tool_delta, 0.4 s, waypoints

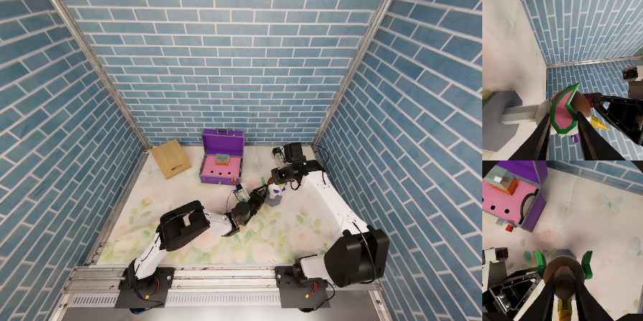R 169 608 418, -17 85 49, 94 -1 34, 28. L 120 676 388, 61 -4 79, 2 -100 -6, 36. Camera 801, 1 77 64, 100 -1 0

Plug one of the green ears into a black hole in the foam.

R500498500500500500490 L547504443514517508489
